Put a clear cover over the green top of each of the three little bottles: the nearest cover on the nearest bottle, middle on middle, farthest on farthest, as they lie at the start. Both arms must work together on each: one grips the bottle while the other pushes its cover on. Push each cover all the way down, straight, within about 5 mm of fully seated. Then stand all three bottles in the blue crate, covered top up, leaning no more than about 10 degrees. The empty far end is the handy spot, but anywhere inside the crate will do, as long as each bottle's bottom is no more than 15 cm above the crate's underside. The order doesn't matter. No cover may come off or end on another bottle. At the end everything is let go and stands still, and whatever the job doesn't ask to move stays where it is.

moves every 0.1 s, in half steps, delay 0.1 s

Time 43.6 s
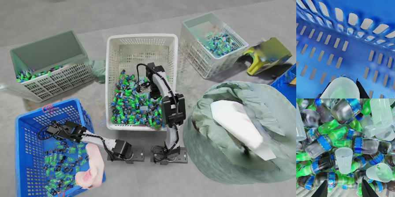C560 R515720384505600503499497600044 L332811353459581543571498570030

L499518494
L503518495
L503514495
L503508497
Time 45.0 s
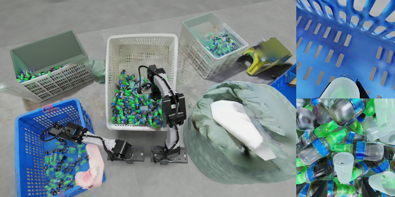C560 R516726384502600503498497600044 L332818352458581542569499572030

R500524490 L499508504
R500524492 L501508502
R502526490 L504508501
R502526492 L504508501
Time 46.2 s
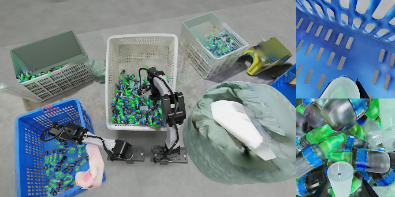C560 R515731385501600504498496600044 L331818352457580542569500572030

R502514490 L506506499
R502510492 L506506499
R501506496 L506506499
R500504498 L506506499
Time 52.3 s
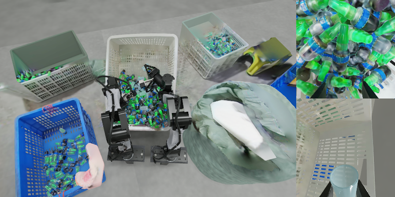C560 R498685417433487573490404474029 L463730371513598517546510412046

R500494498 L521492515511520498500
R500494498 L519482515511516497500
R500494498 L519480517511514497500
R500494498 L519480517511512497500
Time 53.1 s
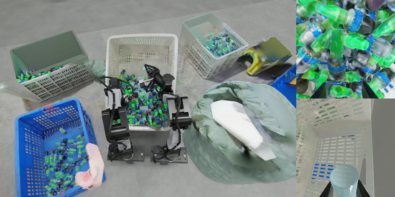C560 R498684417433487573490404473029 L465731371514597517539510409046

L504482509509502498500
L502484509506500499500
L501488506
L499492506
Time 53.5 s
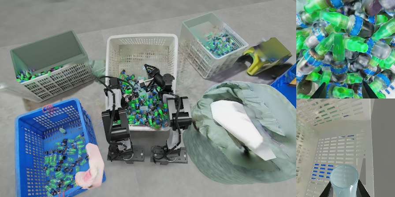C560 R498684417433487573490404473029 L465730372516597519538512408046

L497496503
L498496501
hold
hold
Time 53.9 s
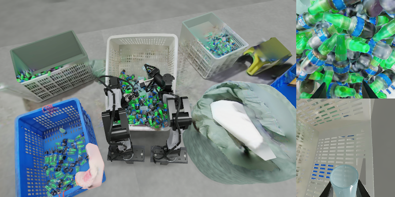C560 R498684417433487573490404473029 L465729373516597521538513409046

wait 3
L498516500501498502500
L498530501505496503500
L499544496
L501558480492496500500
L501548480490498500500
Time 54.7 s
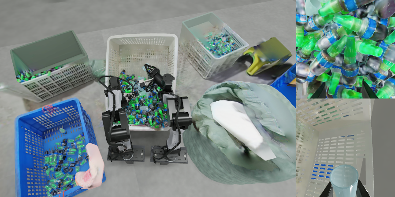C560 R498684417433487573490404473029 L465730376514595528539520410046

L500548482488498499500
L500552482488498499500
L501558480486498499500
L501558478484498498500
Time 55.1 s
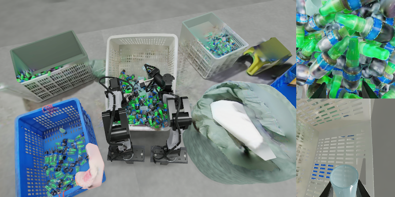C560 R498684417433487573490404473029 L464732377514595530539522411046

L499558477484498498500
L499552477486498499500
L499550477486498499500
L498550481486498499500
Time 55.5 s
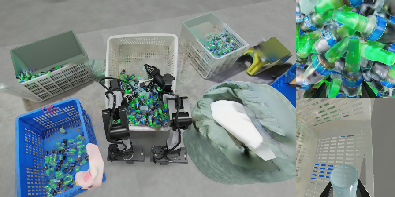C560 R498684417433487573490404473029 L464735377514595529539522410046

L498548481486498499500
L498548481486498499500
L499546479486498499500
L498546481486498499500
L498546481485498501500
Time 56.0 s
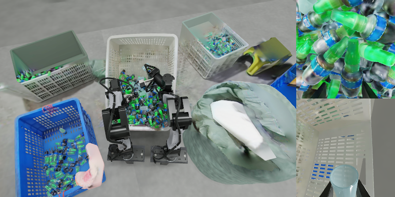C560 R498684417433487573489404473029 L464735377514595529539521410046

L497546481485498501500
L496536483489498502500
L496522483491498502500
L497516485494498501500
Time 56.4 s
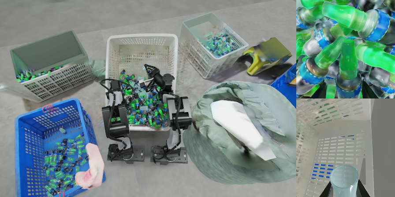C560 R498684417433487573489404473029 L464739376514596525539518410046

L498510491
L499506494
hold
hold
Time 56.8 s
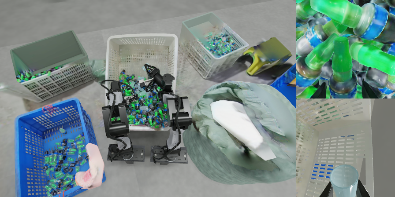C560 R498684417433487573489404473029 L464741375514596524539516409046

hold
L500500498500500500460
L502500500500500500460
L500500498500500500470
L500498500500500500470
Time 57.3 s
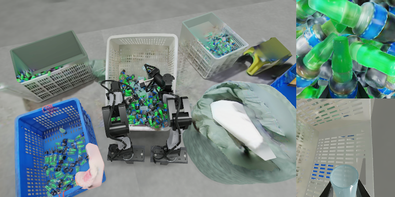C560 R498684417433487573489404473029 L464741375514596523539516410030

L500498500500500500470
L502480499
L503462495
L498434491500498498490
L497410487500496498490
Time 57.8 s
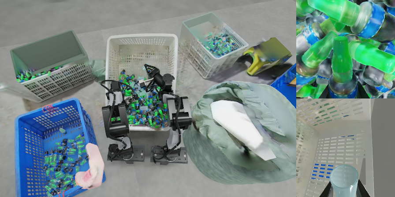C560 R498684417433487573489404473029 L464740373514597521541513410030

L495390497503496495490
L488378516510494492490
L487370536513494491490
L491370543511496488490
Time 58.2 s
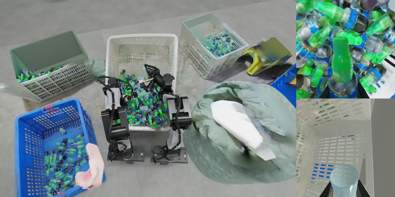C560 R498684417433487573489404473029 L463724369517598512544504410030

L497380555509498488490
L500400560505500487490
R497508485498504501490 L508418553501500488490
R495514470496510501490 L510424550503500488490
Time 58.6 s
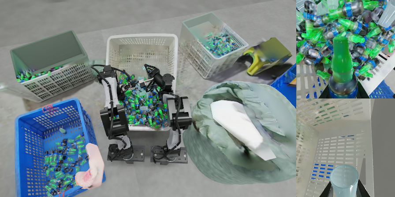C560 R498684417433487573489404474029 L463709375521597511545501411030

R490524448492518500490 L512434542504500491490
R481528436490524500490 L514444536506500491490
R477528433489528502490 L512462526506500493490
R482530438489530502490 L512474517505500495490
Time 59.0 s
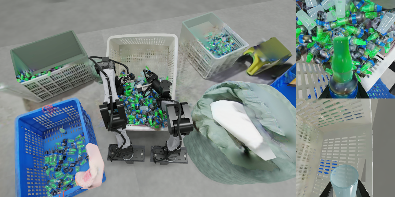C560 R495687405440490579488403479029 L463701380523597510547498411030

R480524456490526500490 L512482511505502495490
R475514469492522500490 L512484511505502495490
R476506480494516499490 L512484511505502495490
R479506485496512499490 L512484511505502495490
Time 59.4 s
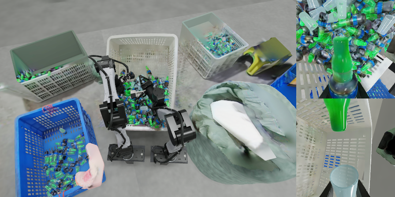C560 R490688398447492584486402483029 L463700381524597510547498412030

R489510493496510499490 L508488508505502497490
R497514497496506499490 L507492504
R500516500494504499490 L504496501
R498516500
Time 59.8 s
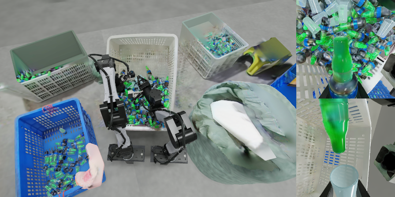C560 R488687397451492587486402483029 L464699382525596512546499411030

R497514497
R495512497
R495512497
R494508499
